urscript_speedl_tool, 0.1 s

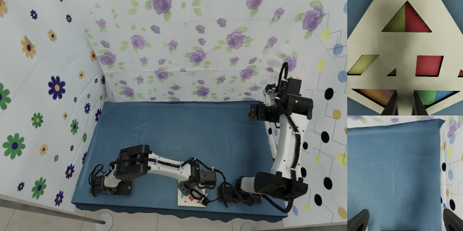R 374 652 432, 3 89 45, 100 1 -8, 94. L 70 950 204, -1 100 1, -74 0 -67, 19. Camera 967, 0 83 55, 100 0 0

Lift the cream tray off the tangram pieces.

speedl(in_tool([0.000, 0.000, 0.000, 0.00, 0.00, 0.00]), a=5) # right
rq_move(0) # right
speedl(in_tool([-0.075, -0.052, -0.057, 0.00, 0.00, 0.00]), a=5) # left
rq_move(214) # left
